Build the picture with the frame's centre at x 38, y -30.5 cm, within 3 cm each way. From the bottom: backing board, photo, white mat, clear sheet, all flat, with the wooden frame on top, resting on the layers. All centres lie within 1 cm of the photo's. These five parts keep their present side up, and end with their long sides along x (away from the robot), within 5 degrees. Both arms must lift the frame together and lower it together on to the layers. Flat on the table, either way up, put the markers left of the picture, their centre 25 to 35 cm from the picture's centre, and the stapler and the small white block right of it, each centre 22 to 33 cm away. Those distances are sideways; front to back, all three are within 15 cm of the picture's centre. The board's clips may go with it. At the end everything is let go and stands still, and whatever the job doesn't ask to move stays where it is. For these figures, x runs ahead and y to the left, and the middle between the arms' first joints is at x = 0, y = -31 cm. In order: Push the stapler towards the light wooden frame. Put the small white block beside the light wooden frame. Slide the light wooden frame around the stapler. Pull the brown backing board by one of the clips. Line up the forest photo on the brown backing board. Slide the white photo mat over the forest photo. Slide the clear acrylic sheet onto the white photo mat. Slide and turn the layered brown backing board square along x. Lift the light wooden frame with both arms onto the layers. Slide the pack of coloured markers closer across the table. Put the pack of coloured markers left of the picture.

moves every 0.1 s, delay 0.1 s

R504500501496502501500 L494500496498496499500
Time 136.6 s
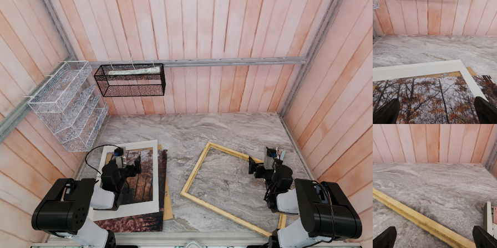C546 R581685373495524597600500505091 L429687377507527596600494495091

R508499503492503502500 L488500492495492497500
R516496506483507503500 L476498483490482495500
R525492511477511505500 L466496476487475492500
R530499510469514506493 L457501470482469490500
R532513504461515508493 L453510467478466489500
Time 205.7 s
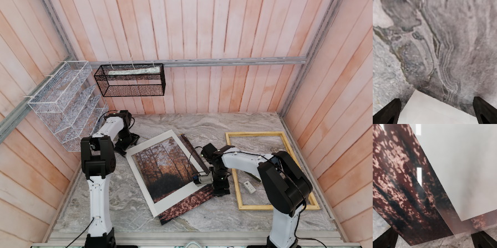C546 R532708347501600501492499600087 L418708401494600503544500590087

R490507504499502502500 L537517480490502490500
R491507504 L539517481490502491500
R492507504 L540517481491501491500
R492507504499502502500 L539517481491501492500
R492507503 L538517482491500492500
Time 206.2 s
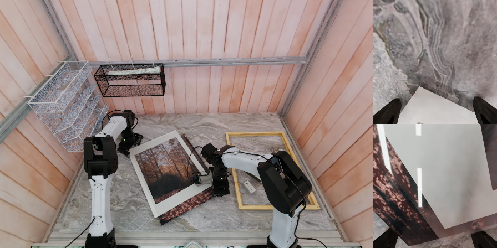C546 R532708347501600501492499600087 L423708400497600502545500589087

R492507502498501502500 L538517482492500492500
R491507501498501502500 L539516482492501491500
R490507500497501503500 L538516482492501491500
R491507501498501503495 L533517477491501491495
R491506502499501504495 L529517472490500491495
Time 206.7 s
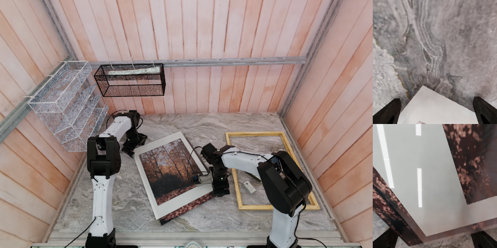C546 R532708347501600500493500600086 L429708400497600502546500589087

R491507502499501504493 L526517472490500491492
R492507502500501504492 L524518470488500492492
R493506502500501504492 L523518469487500492492
R493506502500501504492 L522518468487500492492
R494506501500501505492 L521518467487501492492
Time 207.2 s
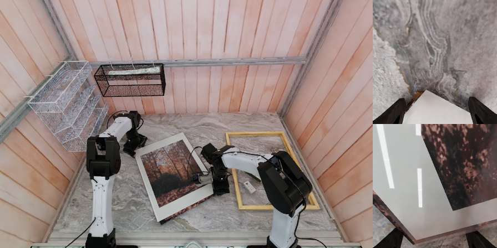C546 R532708346501600501493499600074 L430708398498600502545500589075

R494506501501500505492 L520518467487501492492
R494506501501500506492 L518518467486501491492
R495506502501500506492 L517518466486501491492
R495506503501500505492 L516518466486501491492
R494506503501500505492 L516518466486500492492
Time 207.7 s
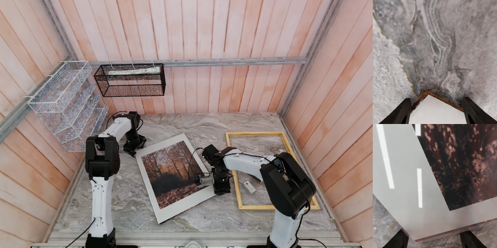C546 R533708345500600501494499600059 L429708397498600501546500589061

R493506504501500505492 L516518467486500492492
R492506505501500506492 L517518468486501492492
R491506506501500506492 L517518468486501492492
R490506507501500506495 L518518469486501492492
R489506508502500506500 L519518469487501492492
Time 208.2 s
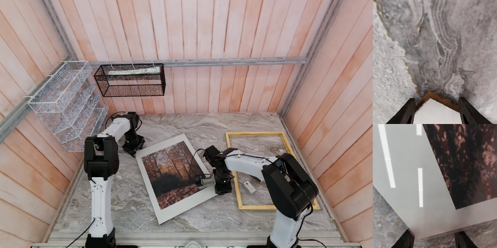C546 R534708344501600501493500600046 L428708397499600501545500589051

R488506509502500506500 L520518469486501492494
R488506509502500506500 L521518469487502492495
R488506509502500506500 L521518469486502492500
R488506509502500506500 L521518469486502492500
R488506509502500506500 L521518469486502492500
R491505508501500505508 L519516472488502493514
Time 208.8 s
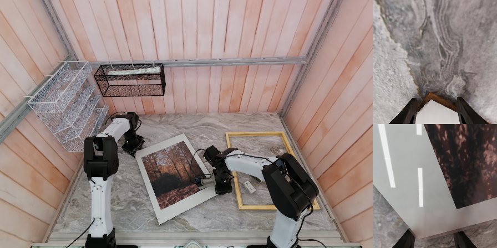C546 R535708344501600501493500600045 L428708397499600501544500590047

R493504506501500504508 L516514476489502494508
R498500502500500502505 L510509483492501496500
R504497497499500500500 L503505491496500499500
R508484496 L498498498498500500500
R510471495499501500500 L494491504500499500500
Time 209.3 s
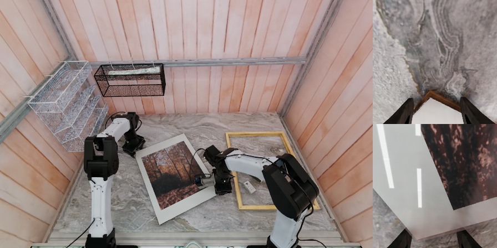C546 R534708344500600502493498600053 L429708396500600500545500589056

R505461502497508500500 L495478504501500500500
R498456510496515501500 L494467500500501499500
R487464521494526503510 L504463483500507498505
R482477523491535503510 L515460468500513496505
R478495526487541504511 L529468449501520494510
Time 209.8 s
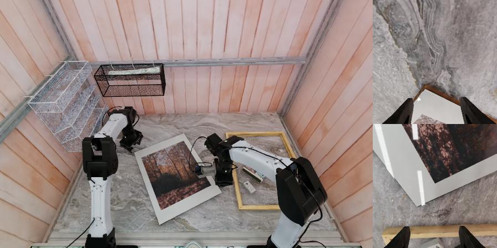C546 R534692347498600503501497600058 L427701400499600504546497589057

R476505528486543504506 L539469442505524491508
R473506530486545505510 L549477441508527489511
R471504532487545506507 L552484446511528488508
R469503533488546506509 L552490449511528488511
R470504533488546506506 L550492449511528488508
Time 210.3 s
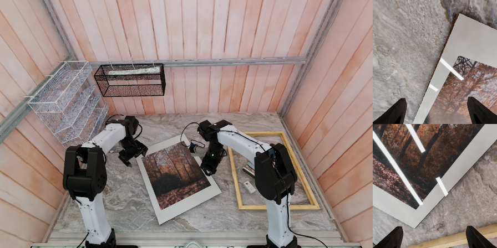C546 R523690362492600494551509586076 L438694372505600503570494571076

R470509532488544506510 L548497451511526488510
R471514532488543506507 L546502453510524488506
R477519526489534505500 L537508465508517490500
R482523520491525504500 L529512477506511491500
R490518511493516503500 L520508491505506493500
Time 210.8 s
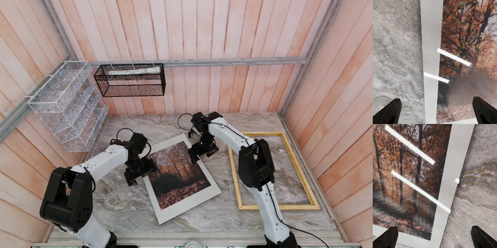C546 R513693375483598491582519554087 L451696351515599506587484547087

R494511507495510503500 L514502497504503493500
R495506507497507503500 L512496500504502494500
R496505507498505503500 L510496498503502494500
R496506507498504503500 L509496496502502495500
R497508506498504503500 L509496495501502495500
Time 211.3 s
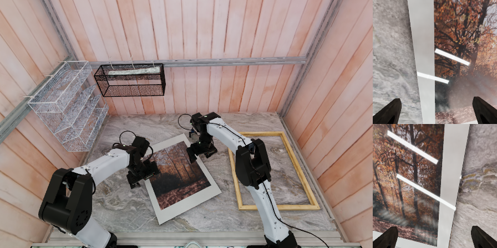C546 R511695375482598490586521546087 L453698351516598509588481545087

R497508507498503503500 L509496494501502495500
R497508507498503503500 L509496494501502495500
R497508507498503503500 L509496494501502495500
R497508507498503502500 L509496494501502495500
R497508507498503502500 L509496494501502495500
R497508507498503502500 L508497495501502496500
R498508506499503502500 L505498497501501497500
R497508507499503503500 L503500498
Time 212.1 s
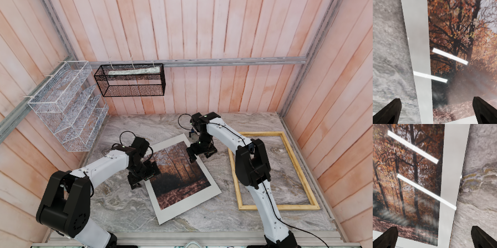C546 R511695375482598489586521546087 L455697350520598509587478543087

R497508507499503503500
R498508506499503502500
R498508506498503502500
R498508506498503502500
R498508506499503503500
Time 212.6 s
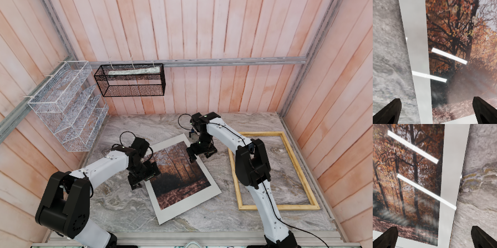C546 R511695375482598489586521546087 L455697350521597510587477543087

R497508507499503503500
R497508506499503503500
R498508506498503502500
R498508506498503502500
R498508506498503502500
R497507507499503503500
R497512507499503503500 L500504500
R497518506499503503500 L500510501
R497528505498503502500 L500519501
R497534505498503502500 L500526501
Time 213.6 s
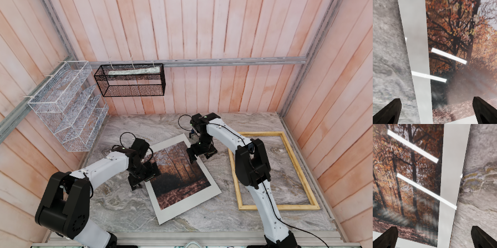C546 R512696375482598488587521545087 L455698350521597510587477543087

R496533507499503503500 L501528501498500500500
R495533507499503503500 L501527501
R494532505498503503500 L503523503
R492531504498503503500 L504520503
R487527500497503503500 L509516506
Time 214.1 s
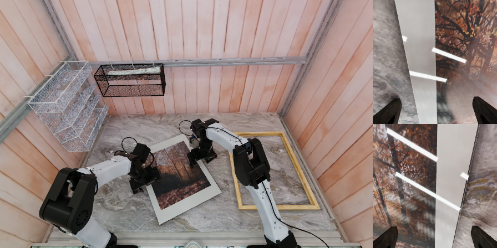C546 R512704374483598487587521545087 L455706349521597509587477543087

R481524496497502504500 L514515509500501498500
R478523494496502506500 L519512514501501496500
R472522490495500507500 L524509517503502493500
R472521486493499507500 L525505521505502491500
R473521483492499507500 L526502524507503490500
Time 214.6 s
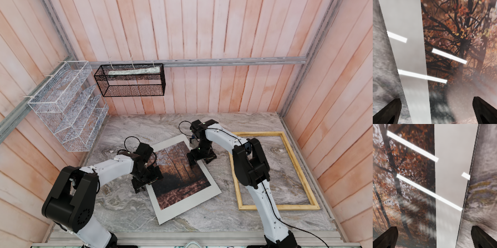C546 R511705374482598487588521543087 L457706350521597510588477542087

R484520482490501504500 L526503528509503490500
R494522483489503502500 L522503530509503492500
R498521482489504501500 L523501532510505492500
R502520482489506502500 L525500534510507491500
R505519481489508502500 L527498535510509491500
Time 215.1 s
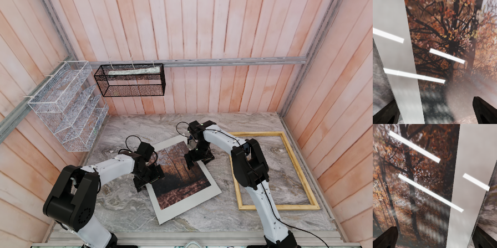C546 R508705373481597488587522543087 L459705351523597511587475541087

R508519480488510501500 L528495536511511491500
R509518481488511501500 L528493536511513491500
R508517482489511501500 L529493534510513491500
R508517482489511501500 L530493533509514491500
R507518482490511501500 L530493532509513491500
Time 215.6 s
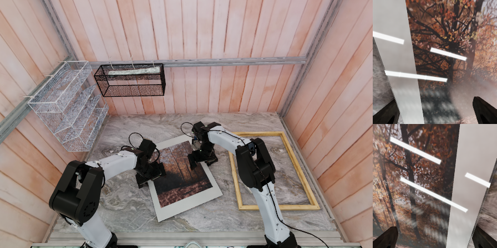C546 R513705371480597489591523536087 L461705355524597510590474534087

R507519482490511502500 L531494530508513491500
R506518483491510502500 L532495529508514491500
R506518484491510502500 L533496528507514491500
R506516485491511502500 L533496528507514491500
R506516485491511502500 L534498527507514491500
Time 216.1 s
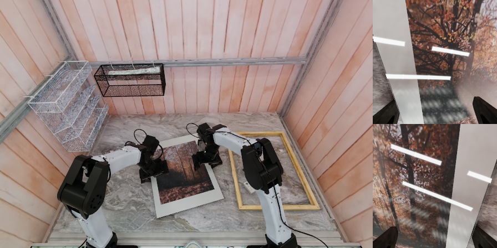C546 R517705369478597491594523526088 L464705359525597508593474524087

R506513486492511502500 L534498526506514491500
R506513486492510503500 L534499525506514491500
R504514487492510503500 L534500524505514491500
R503514488493510503500 L534499522505513491500
R503512489493510503500 L533498520504513491500
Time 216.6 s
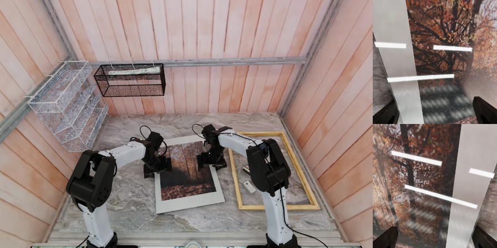C546 R522705367478597493596523516088 L468705364525597506596474514087

R503512489494510504500 L533498519504513491500
R502511490494510504500 L534499519504514491500
R502511491494510504500 L534500518503513491500
R500511492495509504500 L533500517503513491500
R499510493495508504500 L530500514502511491500
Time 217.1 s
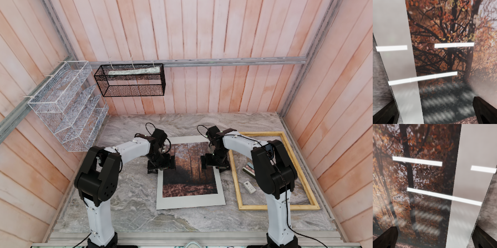C546 R526705365478597494597522506087 L472705367526597504596474504087

R498509494495507504500 L530501513502510491500
R498508494495507504500 L531502512502510491500
R498508494496507504500 L530501512502510491500
R497508495496506504500 L530502511502509491500
R496508496497506505500 L528502510501509491500
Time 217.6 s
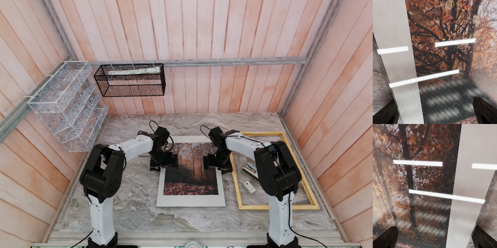C546 R528705364478597495598522500088 L474705370526596503596474498087

R494508497497505505500 L526502508501507491500
R494508497497504505500 L526503508501507491500
R493508498496503505500 L525504507501506491500
R492508498496502505500 L525504507501506491500
R500500500500500500500 L500500500500500500500
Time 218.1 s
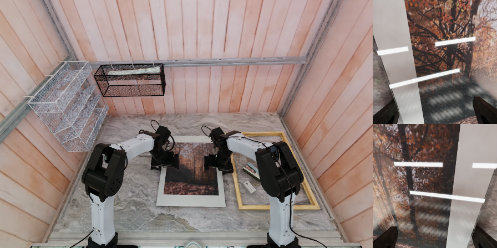C546 R529705363478597496598522497088 L475705370527596502596474495087

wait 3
R499500502
R499500502
R499500502
hold
hold
R502499501502501501500 L498500500498500501500
R506498501503502501500 L494499501497500502500
R509489501503502501500 L494487500496501503500
R510479503504502502500 L494474500496502503500
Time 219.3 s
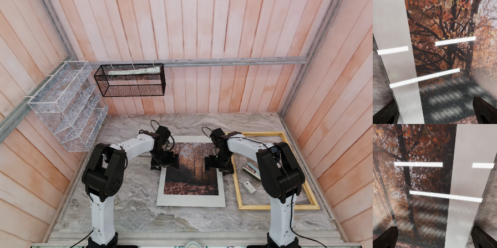C546 R530705362478597496598522497088 L475704370526596501596474495087

R518466508504502501500 L508466494500509502500
R528457510504502499500 L522463484503516501500
R545462514503500497495 L540471471506525500495
R559470518503499496495 L552475468510529498495
R571483518502498494492 L557481470513531497492
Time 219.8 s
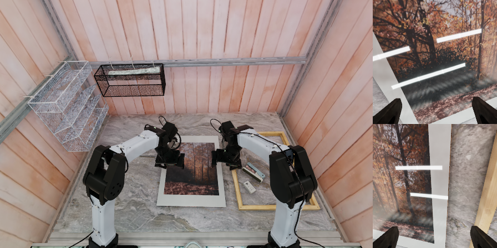C546 R539694365478598501597522495084 L485695364526596499594474477084

R575491517501497493493 L557488473514531496492
R574493517502495493492 L556494475515530496492
R573494519503494493494 L556495477515530496493
R574498520502494493492 L557495478516530496492
R574502520501494493494 L559495481517530495493
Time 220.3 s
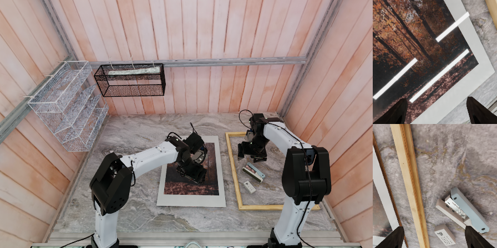C546 R570689371485599504599515493071 L510692348533595499573474437070

R574505519500494493492 L562496484518530495492
R574505518499494493495 L565499486518530495494
R574503518500494493493 L565501486517530496493
R574503517500494494495 L565501485517530496495
R574504516499494494492 L565500485517530495493
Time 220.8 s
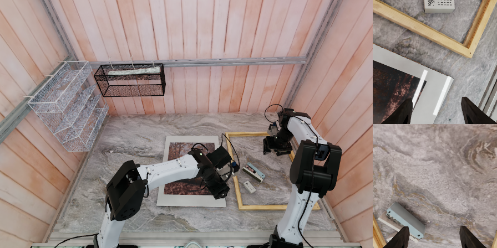C546 R600689379493600507600507494059 L535690333540592498537482409058

R574505516499495494494 L565500483518530495495
R568515513498495495495 L560508484515525496495
R562524510497496496500 L556517485513520498500
R544529506496496498500 L539525492509511500500
R529530504497496499500 L525528499507505502500
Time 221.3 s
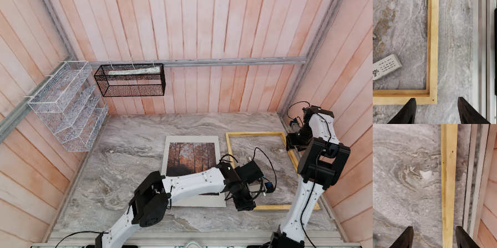C546 R628692385500600509600501496050 L560692321546588496501494400050

R514521501498497500500 L510520507505500502500
R508511502 L508508512505499500500
R506508503 L506500514505498498500
R506508503 L506499514504498498500
R506508503 L506500514504498498500
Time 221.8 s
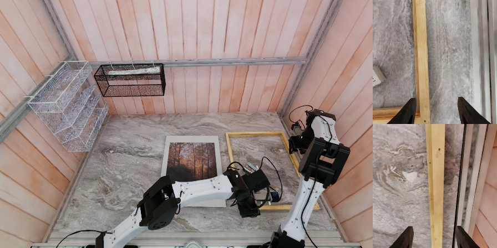C546 R632696384499600506600501498050 L563698318544590495498496400050

R506508502 L505500514504498498500
R506508502 L505500514504498498500
R506508502 L505500514504498498500
R506508502 L505500513504498499500
R506508502 L505500513504498499500
R505508502 L505500511503499499500
R505507502 L504502510503499499500
R505507502 L503503509
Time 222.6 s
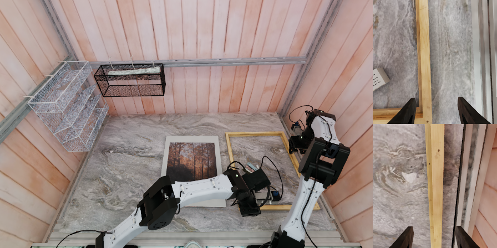C546 R632697385500600506600501499050 L564697319545589497498497400050

R505507502 L503504508
R505507502 L503504509
R505506502 L503504509
R505506502 L502504509
R505506502 L503504508
R505506502 L503504508
R505506502 L503504508
R505506502 L502504509
R505505502 L502504509
R504502502 L503504507
R503499502 L502504507
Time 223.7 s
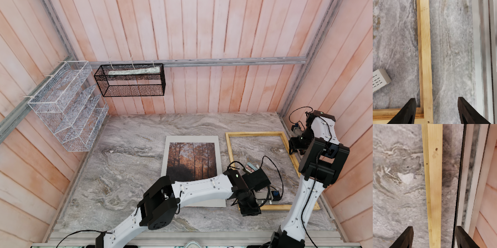C546 R633699384499600505600501498050 L564697319545589497498498400050

R502499502 L502504506
R502499502 L502504506
R502499502 L502504506
R502504502 L502508506
R502508501 L502513506
R502513501 L501518506
R501517499 L500523505
R500518498 L498525505
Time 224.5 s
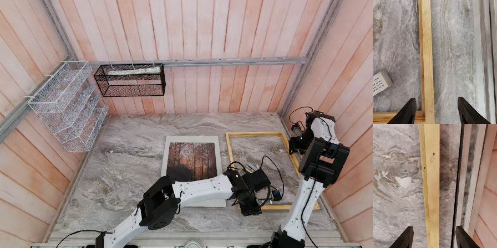C546 R633700385500600507600500499050 L565698320547589498498499400050

R500516499 L499523505
R501515499 L499520505
R500514499 L499519505
R500515499 L499519505
R500516498 L499519505
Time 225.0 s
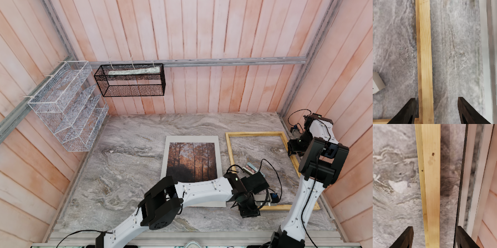C546 R633704385500600507600500499050 L565702320546589498498499400050

R500513498 L499517505
R499510497 L498514505
R499507497 L497512505
R499507497 L497511504
R499506497 L497511504
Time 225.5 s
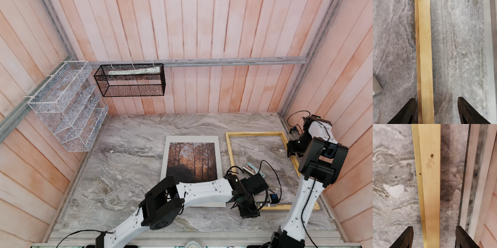C546 R633706386500600507600500499050 L565704320547588498498499400050

R499506497 L497510504
R499506496 L497510504
R499506496 L497510504
R499506496498500501460 L497510505500499502460
R499506496498500501460 L497510504500499502460
R499506496498500501470 L497510504500499502469
R499506497498500501487 L497510502500499502486
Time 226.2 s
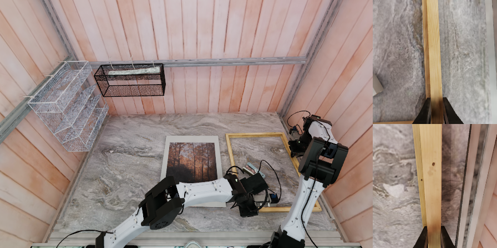C546 R633706386500600507600500499014 L565704320547588499498499400013

R499506497498501501487 L497510502500499502487
R499506497499501501487 L497510502500500502487
R499506497 L497510503
R499506497 L497511503
R499506497 L497510502
R499506497 L497510502
R499506497 L497511502
R499506497 L497511503
R499506497 L497510503
R499506497 L497510502
R499506497 L497510502
R499506497 L497511502
R499505497 L497510502
R499506497 L497510502
R499506497 L497510502
R499506497 L497510502
R499506497 L497511503
R499506497 L497510502
R499505497 L497510502
R499506497 L497510502
R499506497 L497510502
R499505497 L497510502
R499506497 L497510502
R499506497 L497510502
R499506497 L497509502
R499499498 L497502502
R499492498 L498495502
R499475499 L498479503501500501490
R498459501501501501490 L498463503
R488447500 L489451501
R478442497 L480444497500500500490
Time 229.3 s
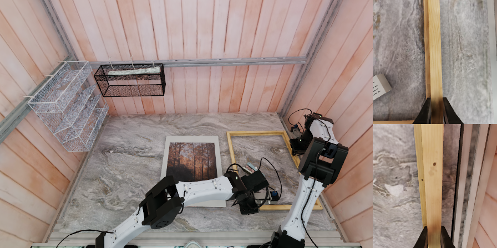C546 R635702387501600508600499499013 L566701322547588500499501400013

R463451496 L465452496
R451455494 L452455494
R451459493 L452461493
R453465492 L454468492
R455470492503502500490 L455475494
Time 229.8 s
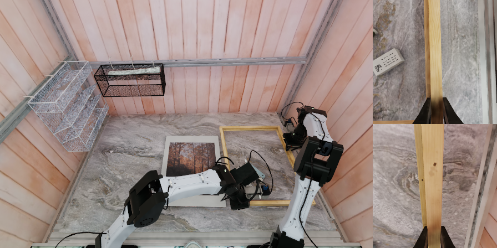C546 R624694388499600506600501500013 L555693323546589500499500400013

R455474493503502500490 L455479494
R454474494503502500490 L453480495
R453474496503502500490 L453480496500501499490
R455474496503502500490 L455481496
R455474495503502500490 L454481496
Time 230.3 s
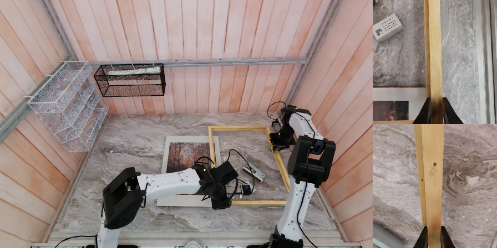C546 R606693387499600506600501499013 L537692323546589499498500400013

R454474495503502500490 L454482495
R455475495503502500490 L455483495
R454475495504502500490 L454483495
R454476494504502500490 L454484495
R456475495504502500490 L455484495
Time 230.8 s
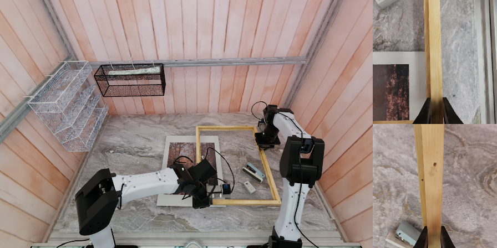C546 R588693387499600505600501499013 L519691323546589499498500400013

R455475496504502500490 L455485496
R455475496504502500490 L454485496501501499490
R456476496504502500490 L456485495
R455476496504502500490 L455485495
R455476496504502500490 L455486496
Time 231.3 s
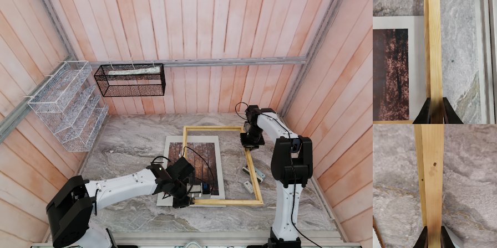C546 R573693387499600505600501498013 L503691324546589498497500400013

R456476497504502500490 L457487496
R455478498504501500490 L457489496
R457482498503501500490 L460492495
R460487498 L463494494
R472490498 L476494493
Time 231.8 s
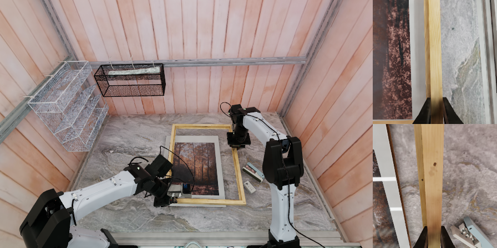C546 R556690387500600508600501496013 L486690325546589500496502400013

R479495497 L483498492
R483497498 L487501493
R482499498 L486503493
R482500498 L487503493
R484500498 L488501493
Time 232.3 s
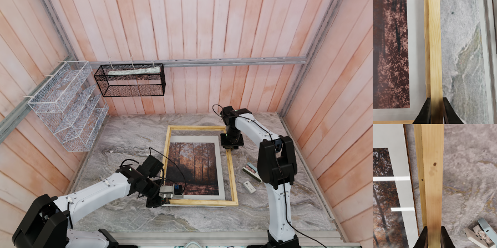C546 R549693387501600507600499496013 L478693325547588499495502400013

R486498498 L490500493
R487498498 L491500493
R487499498 L491500493
R487500497 L491501493
R488499497 L492499493
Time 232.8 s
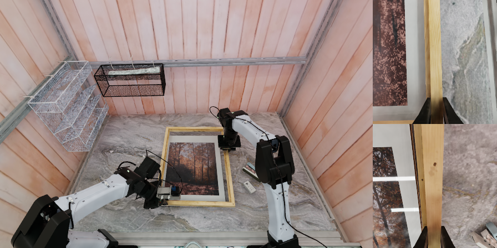C546 R546695387501600507600499496013 L475696325547588499495502400013

R489496498 L494497493
R491494499 L496495493
R492493499 L496494493
R492493499 L496494494
R492493499 L496494494
R492493499 L496494494
R492493499 L496494494
R493493499 L497494493
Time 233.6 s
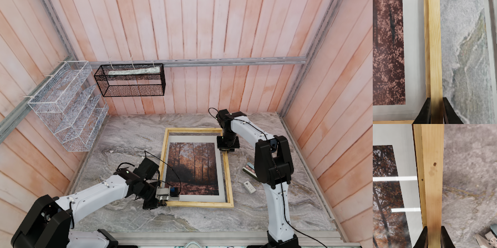C546 R545697387501600507600499496013 L474697325547588499495502400013

R494493499 L497494494
R496493501 L499495496
R497493502 L500496498
R498493502 L500496498
R498493502 L500496498
R498493502 L500496499
R498493502 L500496499
R498493502 L500496499
R498493502 L501496499
R498493502 L501496499
R498494502 L501497499
R498494502 L501497499
R498494502 L501497499
R498494502 L501497499
R498494502 L501497499
R499494503 L501497499
